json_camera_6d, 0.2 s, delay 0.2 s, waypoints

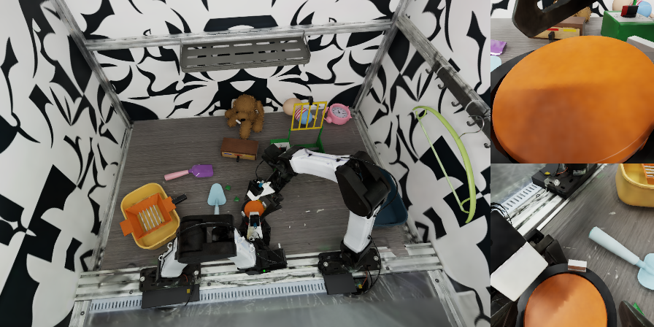R 35 149 890, -63 74 22, -63 -65 42, 81. L 32 211 945, -1 -65 76, 100 -3 -1, 62. Camera 940, -2 -56 -83
{"right": {"position": [0.035, 0.149, 0.890], "rotation": [-0.455, -0.128, -0.881, -0.628, -0.655, 0.420], "gripper": 0.081}, "left": {"position": [0.032, 0.211, 0.945], "rotation": [-0.026, -0.755, -0.655, 1.000, -0.029, -0.006], "gripper": 0.062}}

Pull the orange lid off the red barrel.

{"right": {"position": [0.033, 0.156, 0.895], "rotation": [-0.470, -0.131, -0.873, -0.624, -0.650, 0.433], "gripper": 0.082}, "left": {"position": [0.031, 0.211, 0.945], "rotation": [-0.032, -0.759, -0.650, 0.999, -0.036, -0.007], "gripper": 0.021}}
